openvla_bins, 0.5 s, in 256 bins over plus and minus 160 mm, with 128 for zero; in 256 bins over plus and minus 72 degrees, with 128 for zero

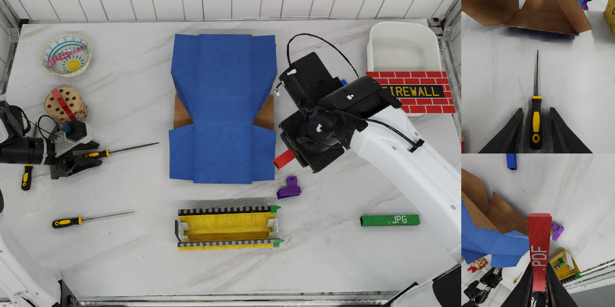R 124 -7 745, -14 22 97, 58 80 -10, 19. L -309 3 907, 76 6 65, 25 89 -38, 41. Camera 846, 0 -40 -91

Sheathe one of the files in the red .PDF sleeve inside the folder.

128 128 128 128 128 128 0 128 127 127 129 128 128 0
